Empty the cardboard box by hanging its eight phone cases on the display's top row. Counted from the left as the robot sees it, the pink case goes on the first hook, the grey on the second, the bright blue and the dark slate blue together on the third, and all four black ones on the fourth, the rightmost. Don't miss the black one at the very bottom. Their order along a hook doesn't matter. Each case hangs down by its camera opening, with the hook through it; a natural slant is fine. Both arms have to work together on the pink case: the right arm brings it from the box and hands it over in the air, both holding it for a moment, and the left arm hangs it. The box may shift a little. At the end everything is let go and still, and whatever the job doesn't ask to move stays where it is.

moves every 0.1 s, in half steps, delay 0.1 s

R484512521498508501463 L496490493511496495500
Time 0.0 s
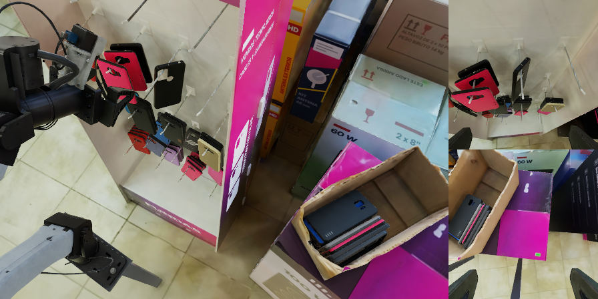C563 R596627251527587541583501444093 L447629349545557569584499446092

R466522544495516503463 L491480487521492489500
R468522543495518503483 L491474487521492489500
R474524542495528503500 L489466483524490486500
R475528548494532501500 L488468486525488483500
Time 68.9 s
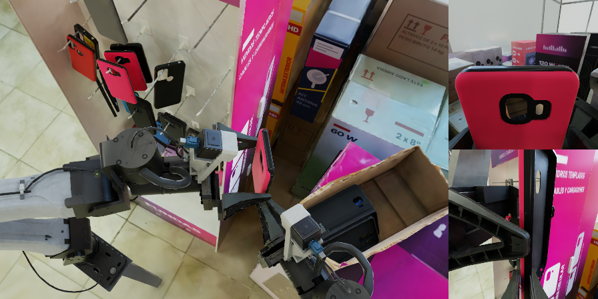C563 R512629293450491586586501550011 L515618300600502506506499400088

L500500500502498499472
L500500500502498499472
L500502500501500502486
L499502498501500502486
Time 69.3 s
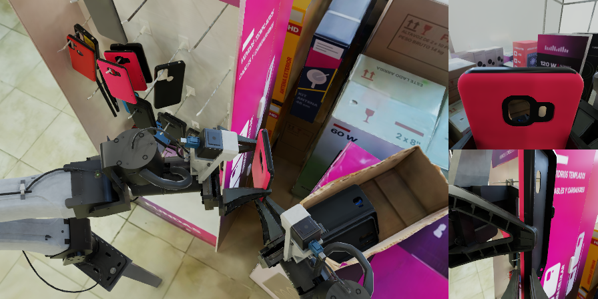C563 R512629293450491586586501550011 L515618300600502508508499400075

L499500498501500502486
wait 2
R500502500498500501517
R500502500498500501517
R500502500498500501509
hold
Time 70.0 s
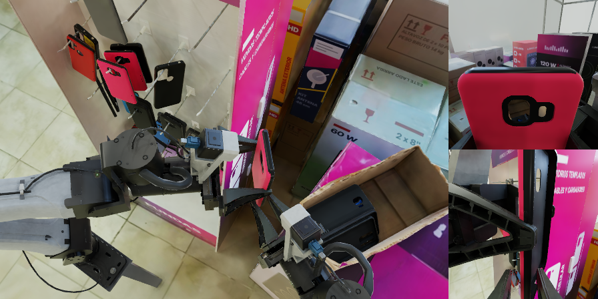C563 R512629293450491586586501550027 L515618300600502508508499400075

hold
hold
R507500487
R516502474
R528504457
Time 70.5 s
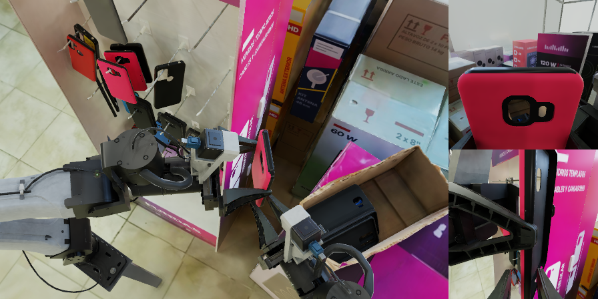C563 R512629292450492586586501551027 L515618300600503508508499400075

R536506446
R540510464491508504495 L474496515502494499490
R539512485485514505495 L449494532502486499490
R538514501479520508500 L428488545503482496490
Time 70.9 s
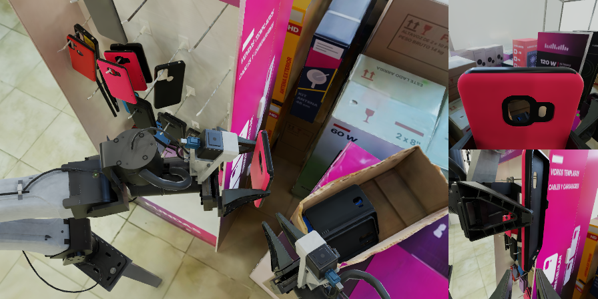C563 R517630284450494587587502550024 L514618300600503509509499400075

R535506507486520507500 L445500539502484499490
R539494512488524508500 L450522539500484504490
R541492515486526507500 L449540546496482511490
R545486518484528508500 L436536555497480508490
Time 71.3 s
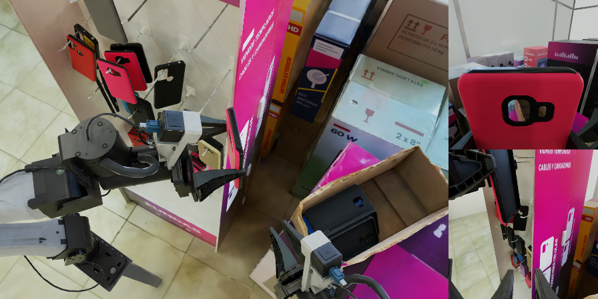C563 R520637283456506590590510543023 L503612307598499518518500402075

R538466517496524506500 L453528535498486505490
R538458517497524508500 L454530532498488505490
R542466517493526508500 L449536537496488509490
R545470518489530510500 L438536547496484509490
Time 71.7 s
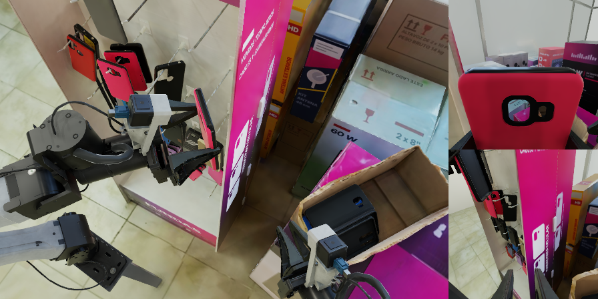C563 R524639284465516592593515533023 L493610315595498530530500405075

R538464517497526508500 L460530527496494506490
R540464518495526507500 L461530524496496506490
R542472517490528507500 L454532532495492507490
R543472519488530508500 L441528539496488506490
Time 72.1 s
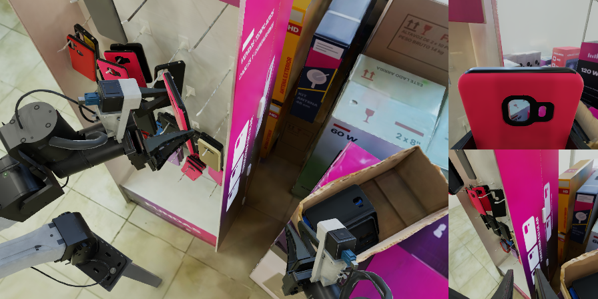C563 R528640284474524594596520522023 L482609322591499541541501409075

R537472520495524507500 L463524521497496504490
R539476521492526506500 L465522520496498504490
R543480519486528507500 L455524527496496504490
R547478521486530507500 L451518531496494504490
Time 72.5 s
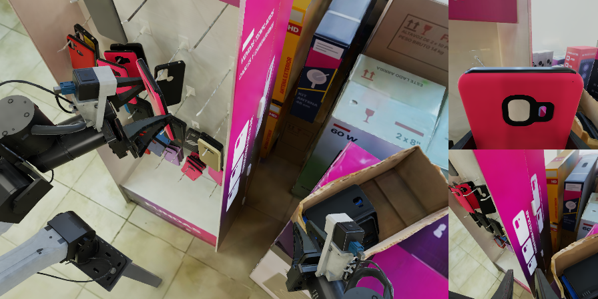C563 R532642285482533593597523510023 L473610328587499550550501413075

R549476522488532508500 L448512526496496502490
R551480521487534509500 L446508527496496502490
R548480521487532509500 L453504522498498501490
R547480521486532507500 L454500521498498501490
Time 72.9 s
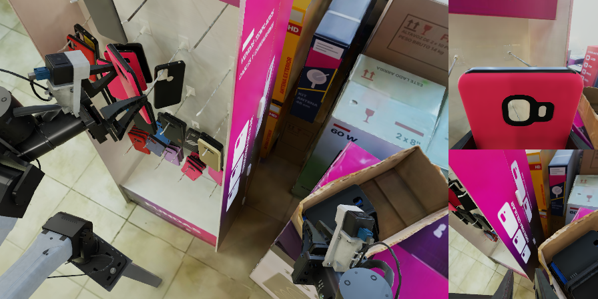C563 R537644285493545589597525495023 L461610336580501560560500420075

R547478521487532506500 L450496525498498501490
R547480523487534506500 L445496532498494501490
R549482522487534506500 L445498537497494499490
R549482522487534506500 L443496538500494500490
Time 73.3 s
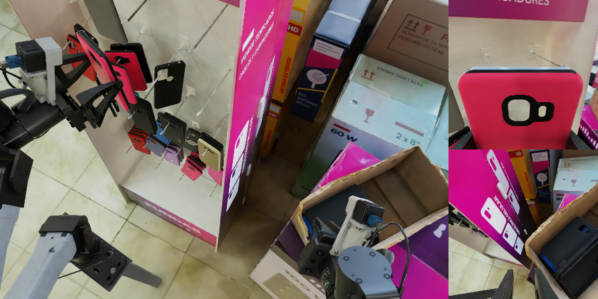C563 R542646286502557582594526479023 L450609343573501568568500427075

R548482521487532506500 L439494539497494499490
R539478521494526505500 L461500524
R538480521494526505500 L461498524497498499490
R541484520491528504500 L452496529500494500490
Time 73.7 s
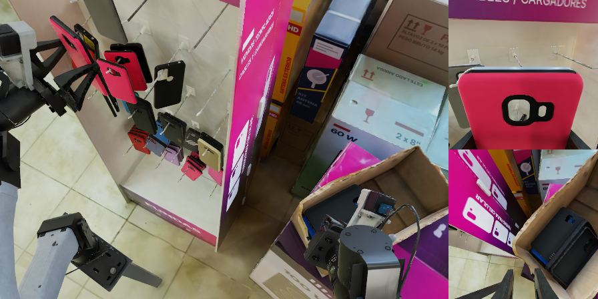C563 R546647287510566575590525466023 L440608349567501574574500433075

R545488522487530504500 L436492541502488499490
R537484520492524502500 L455500531499494498490
R538482521495524503500 L453502530496492497490
R541484520490526503500 L445496534497490499490
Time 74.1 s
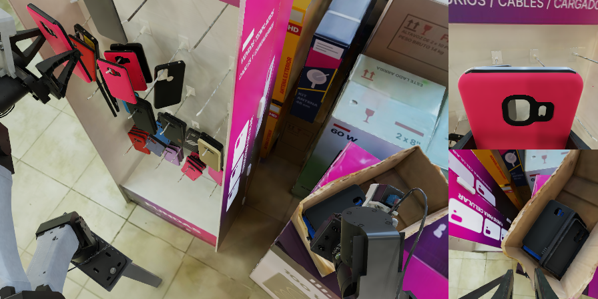C563 R550648287515573566586523455023 L431607355561501579579501439075

R547488521487530502500 L432492543500486500490
R538488521494524501500 L451498531499492498490
R538488521494524501500 L451500531499490498490
R541490520489526501500 L442498536499488498490
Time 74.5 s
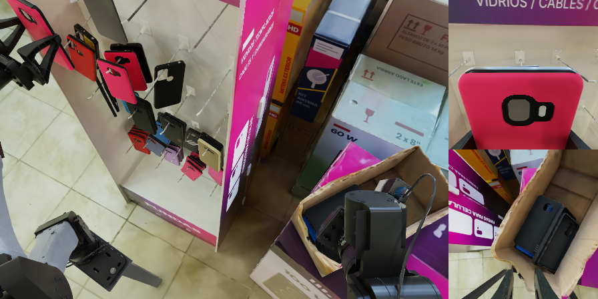C563 R554649288520580557581519445023 L421607362554501584584500446075

R547492523486530503500 L429490542500484500490
R539492521492524502500 L446496531499488498490
R538492521494524501500 L446498531500486500490
R538494519489526501500 L436494537500482500490
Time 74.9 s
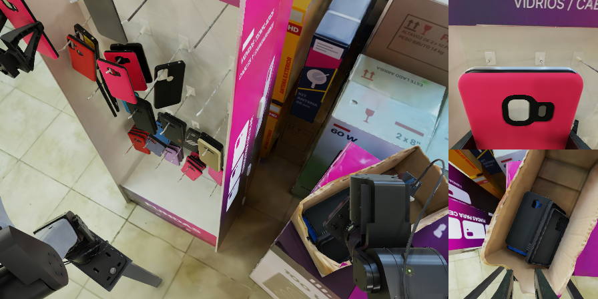C563 R557651288523586546575515435023 L412605368548501587587499452076

R545500522485530501500 L420492549500478500490
R538500523491524500500 L437500536500482500490
R541512524487526502500 L449506546500484500490
R544524521480532505500 L454506559503482501490
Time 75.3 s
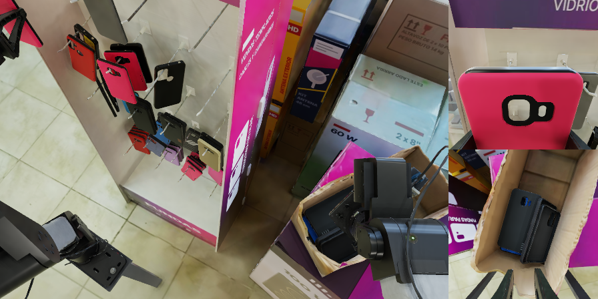C563 R561652289525591534568509427023 L403604374541502591591499459076

R546544524478534509500 L468514565500486500490
R537554524479530511500 L486522556497490499490
R529548521483526511500 L497518544500494500490
R519526520493518508500 L498506528503494501490
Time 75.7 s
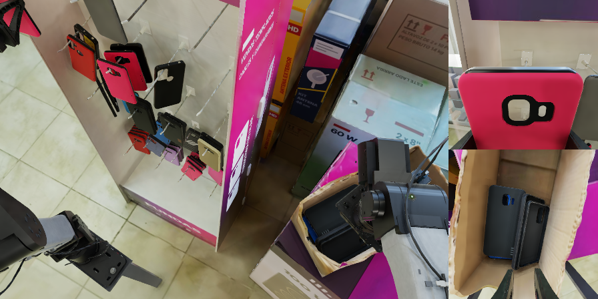C563 R566660290524596516557499418023 L400607383536502593593499464076

R516520519496516506500 L498508523
R516518519496514506500 L498510523
R518522518494514505500 L500512522
R519524515494512505500 L499512521
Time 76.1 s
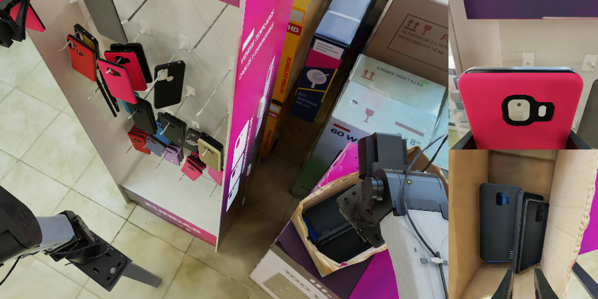C563 R566665291521597510552497415023 L400607386535501594594500465076

R517520516496512504500 L498508519
R517516516497512504500 L499508516
R517518516497510504500 L499508516
R517518516496510504500 L499508516
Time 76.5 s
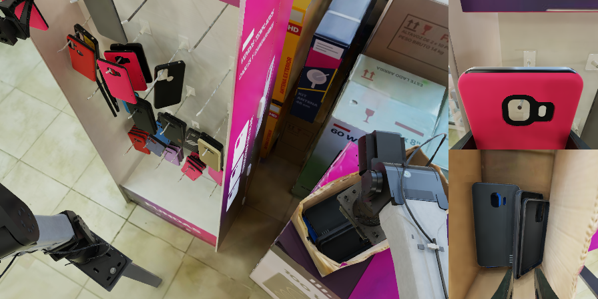C563 R567668291519598505549495413023 L401608388534502594594499466076

R516514514497510504500 L498508514
R514508515499508503500 L497506513
R513504513500506500500 L497504508
R514502515502506499500 L496504506
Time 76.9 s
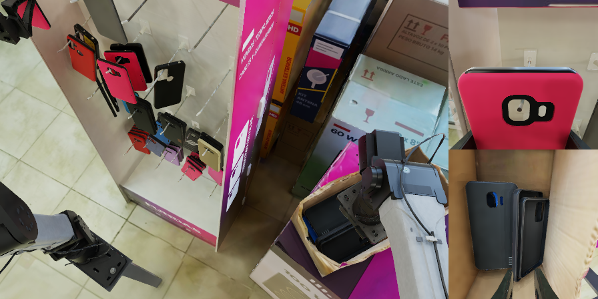C563 R567670291518598503548494412023 L402609389534502594594499466076

R514504515502506499500 L496504506
R516504514502506499500 L496504506
R515504513 L496504506
R515504513 L496504506
R515504513 L496504506
R515504513 L498504505
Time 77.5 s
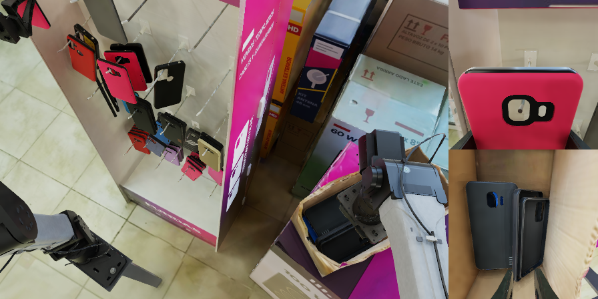C563 R567670291518598503547494412023 L401609390534502594594500466076

R515504513 L499504503
R515504513
R515504513
R512502510
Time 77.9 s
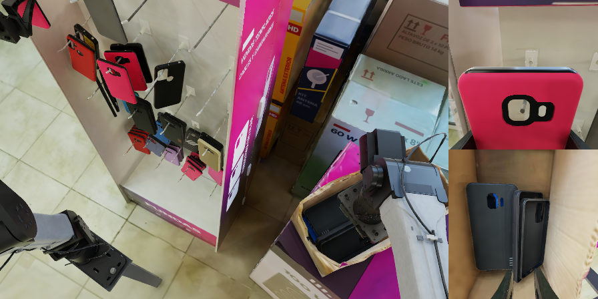C563 R568670292518598502547494412022 L401609390534502594594500466076

R507500505
R504498504
R504498503
R504498503
R504498503
R504498503
R504500503
R502498504
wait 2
R504500503
R486512503501502502500 L500508504
R467528501502504504500 L503510505496500502490
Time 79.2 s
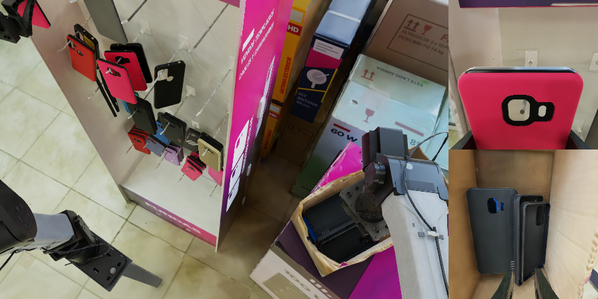C563 R569670292518598502545494411022 L401609390534501594594500466076

R452540497501504506500 L504516507
R444546490497502508500 L504516507
R449536488499502507500 L501514506496500500490
R461532488498502505500 L501514506
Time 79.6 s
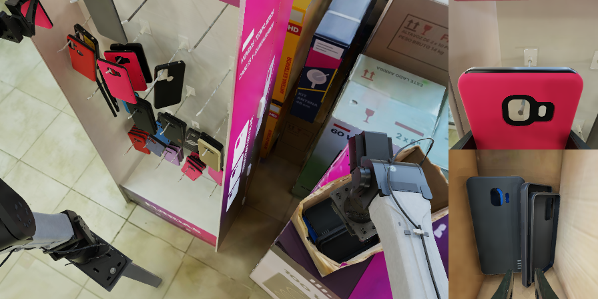C563 R564675293516599503543496410022 L402610391534502594594500466076

R469528487496502504500 L501514506
R472526489 L503514505
R479528490 L503512505
R483532488493498504500 L503512505
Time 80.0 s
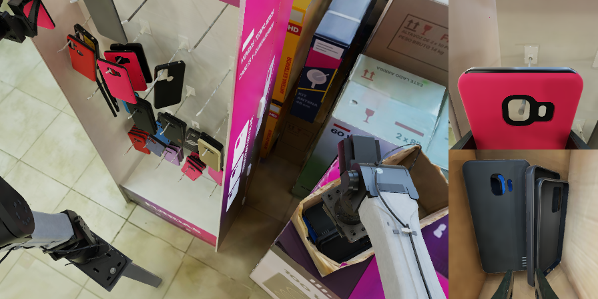C563 R560678293514599503542497409022 L402611392534503594594499466076

R487532487490498503500 L504512507
R487530487490498503500 L501512506
R487526488492498502500 L502514508
R489518487494498501500 L503512510
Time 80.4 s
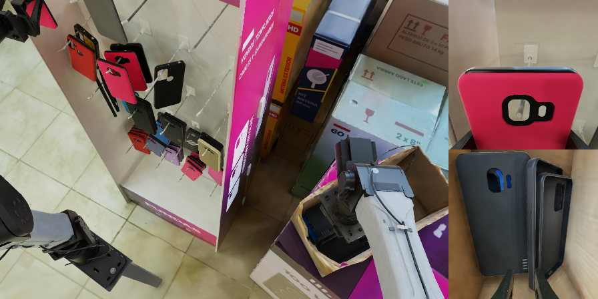C563 R560680293513599501541496409022 L403612393534503594594499466076

R489516487494498501500 L504512507
R489516487494498501500 L500510504
R489516487494496501500 L498506501
R489516487494496501500 L497506499
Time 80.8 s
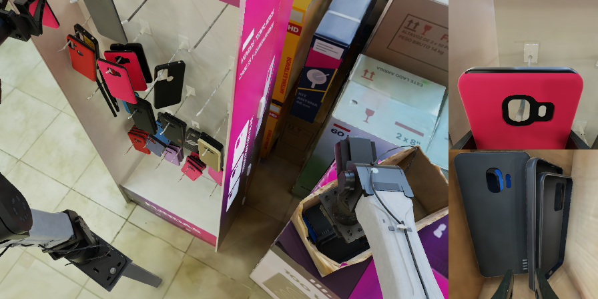C563 R560680293513599501541496409022 L403613394534503594594499466076

R489516487494496501500 L499506498
R489516487494496501500 L499506498
R489516487494496501500 L500506500
R489516487494496501500 L499506498
R490516489496496500500 L499506498
R492512493 L499506498
R497506499 L499506498
L500506500
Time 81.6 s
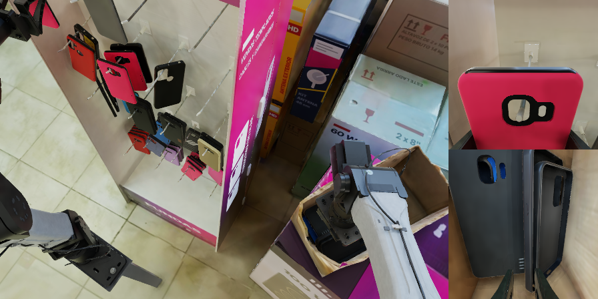C563 R559682291513599499542493409022 L403613395534503594594499466076

L499506498
R498508501498500501500 L503508505
R500514500496500500500 L505510511
R500520500494500501500 L506512517
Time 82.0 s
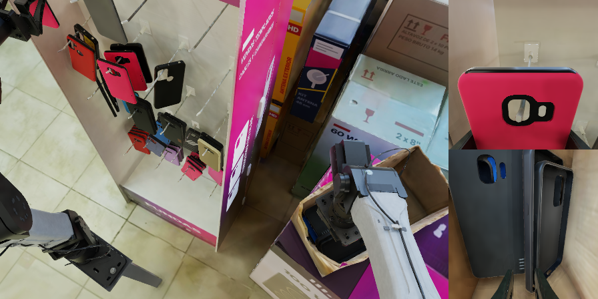C563 R559682291513599499542493409022 L403613395534503594594499466076

R500522500494500501500 L507514519
R500520500494500501500 L507510523
R500518500 L510504524
R500512500 L508500525
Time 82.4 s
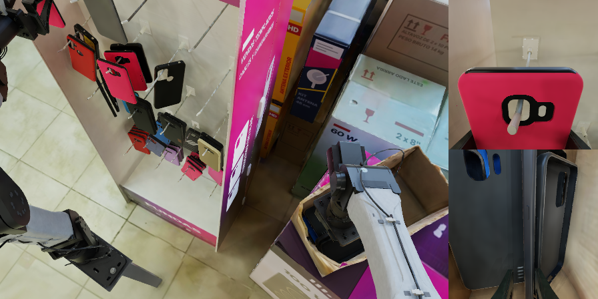C563 R559686291513599494542489410022 L405615398534504594594499466076

R500510500 L507498523
R500510500 L507500523
R500508500 L507500523
R500508500 L507502523
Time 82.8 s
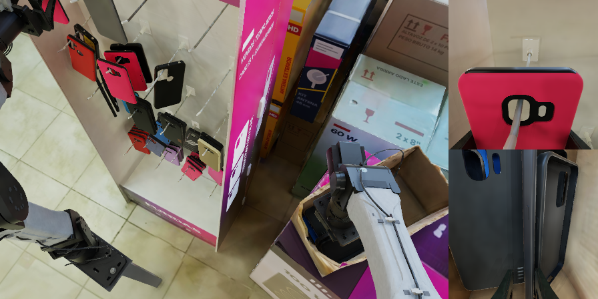C563 R559686291513599494542489410022 L407616401534503594594499466076

R500508500 L507502523
R500508500 L505502520
R500508500 L503502514
R500508500 L500502509
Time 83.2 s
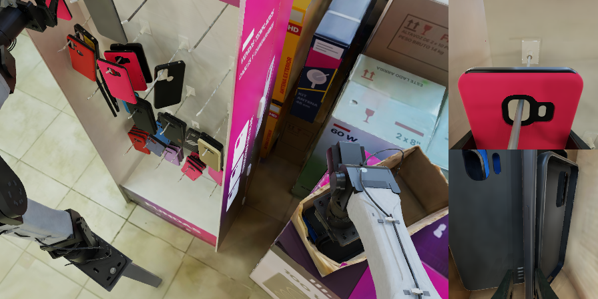C563 R559686291513599494542489410022 L408615403534503594594500466076

R500508500 L499502507
R500508500 L499502507
R500504496496500500495 L501502506
R500502496496500500495 L501502506
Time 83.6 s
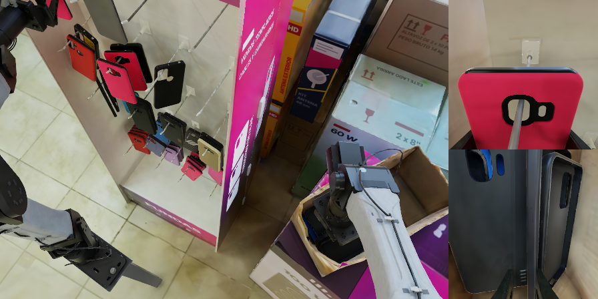C563 R559687292513599495542490410021 L408615403534503594594500466076

R498502496496500502494 L500502504
R499502498498500501494 L500502504
R498502501498500501494 L500502504
R498502501499500503495 L500502504
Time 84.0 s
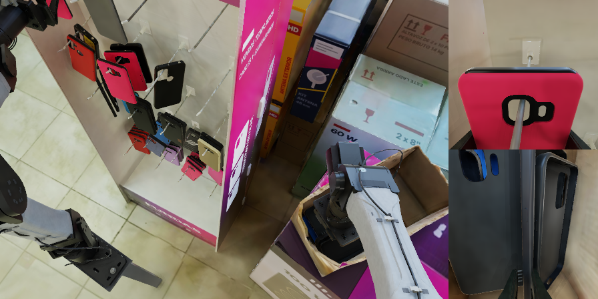C563 R559687291514599493542488410013 L408615404534503594594500466076

R497502504499500503495
R496502504501500502495
R498502505501500502495
R496502504501500502495
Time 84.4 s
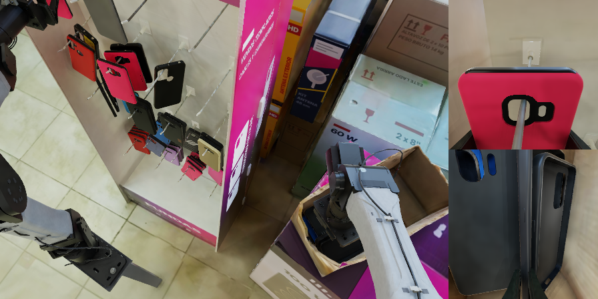C563 R559687290514599493542487410010 L408615404534503594594500466076

R496502504501500502507
R496502504
R496502504
R496502504
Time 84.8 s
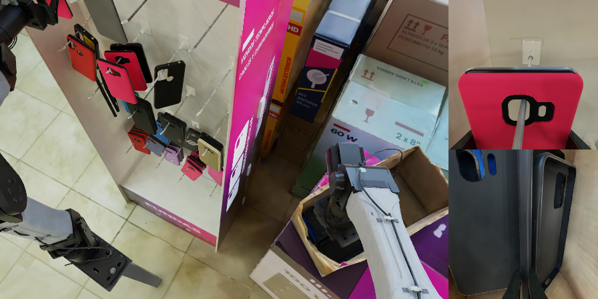C563 R559687290514599493542487410010 L408615404534504594594500466076

R496502504
R496502504
R496502504
R497502504
R497502504
R497502504
R497502504
R497502504
R497502504
R496488506511500508500 L500502500502500499514
R497474508522500513500 L500502500502500499512
R498458510531500518500 L500502500502500499508
R496442511537500520500 L500494496
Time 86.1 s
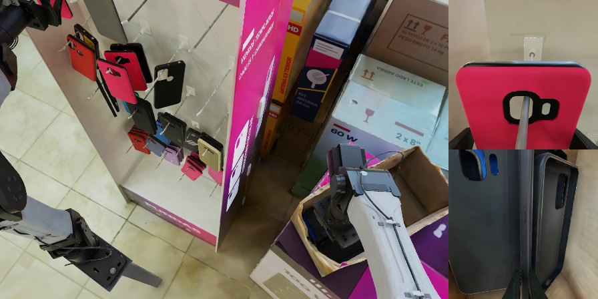C563 R559687290512599496543491410010 L408617405534505594594499466087

R501420515537500515500 L501490493
R507398514538500508500 L503490492
R513376513535500498500 L494494474
R522364509530502489500 L486498458
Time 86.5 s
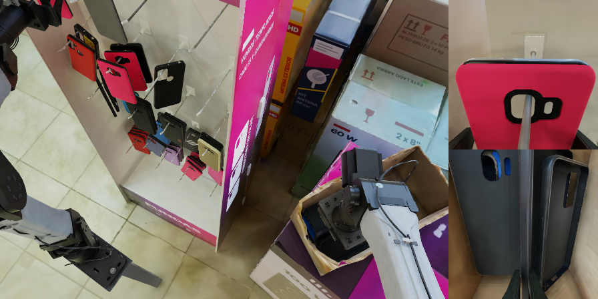C563 R558682292504599509542507410010 L407617405534505594594499466087

R522386509526502489500 L490498458
R526382512535496480500 L482490437
R526376507540490473500 L480486416507504501500
R524378504545484469500 L477486400507506501500
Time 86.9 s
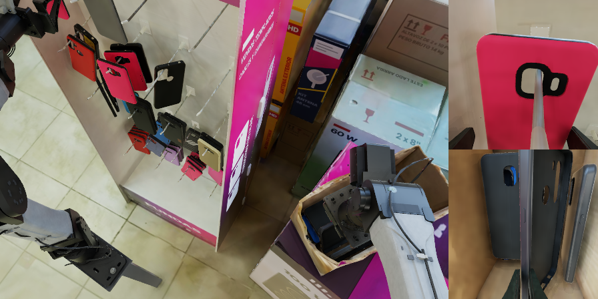C563 R559673294506598518543514411010 L404620401531506595595497469087

R520396495543480465500 L481488395507508501500
R513426485529482470500 L493492410504510500500
R513438480526482471500 L524496414503520501505
R513438485526482471500 L551498414502526499505
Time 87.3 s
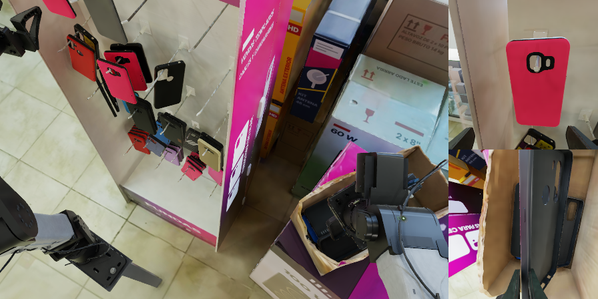C563 R560663296514592538553525419010 L398618388531504595595499469088

R512432483530482471500 L564496410503530501500
R507428483530482471500 L573494410504532500500
R506432481529482472500 L578494414504534500500
R504434482529482472500 L580498419502534499500
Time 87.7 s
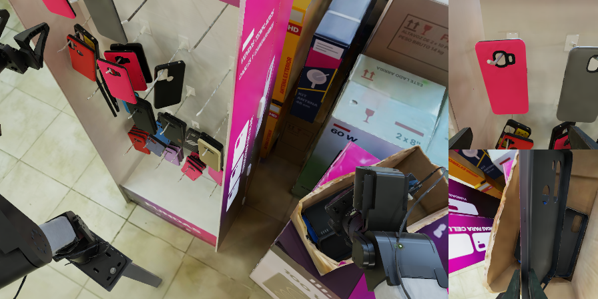C563 R559660296518584550563530428010 L407616377542503591591499458091

R507442483522488478500 L564502436500528500500
R504442480523486479500 L564502436500528500500
R497440486528484479500 L571504433500530500500
R491438482529482479500 L583504425502532499500
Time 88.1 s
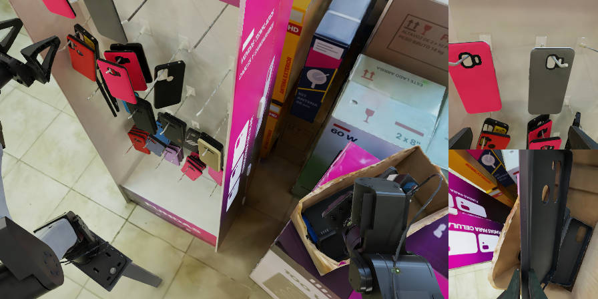C563 R558657296519577561571532437010 L415615369552503586586498448091

R496442482524486481500 L567502437504528500500
R493446481522486482500 L567504437502528499500
R486446485525484483500 L568510435499528498500
R479444484529482483500 L577508426499532498500
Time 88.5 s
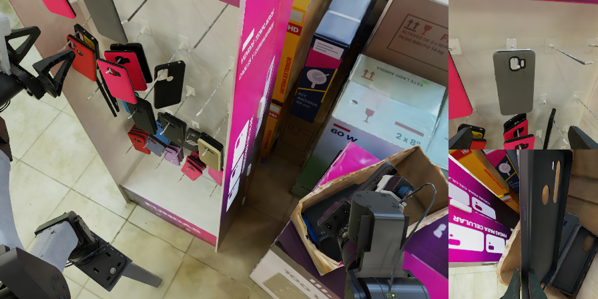C563 R555654296517570570578534448010 L425614361562502579579499438091

R485446483524486486500 L561504438502526499500
R484448481522486487500 L562506440499526498500
R479446484527484487500 L564510436496528497500
R471446483530480487500 L571510428497530499500
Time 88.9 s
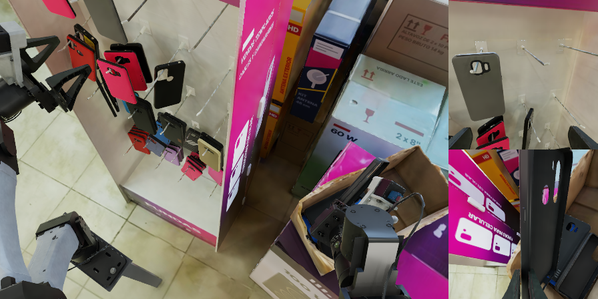C563 R551651296513561578584535459010 L435613352571502570571499429091

R480450483523484488500 L555506441500524500500
R480450483523482488500 L555506441502524499500
R475450486526480489500 L561508438502526499500
R467446483530478487500 L568508430499528498500
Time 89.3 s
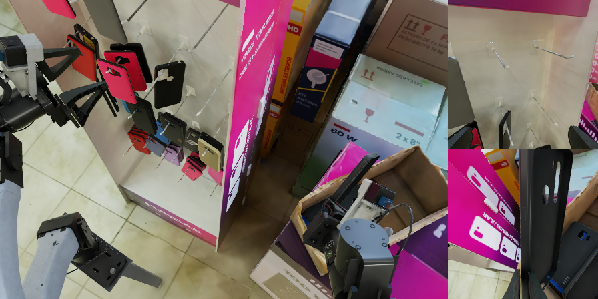C563 R546649296508553585589535470010 L446612343580502560560500420091

R476450483524482490500 L547510447499520498500
R476452483524482490500 L544510453499516498500
R474450484526480489500 L551510450497516499500
R466448481530476489500 L560510441497520499500
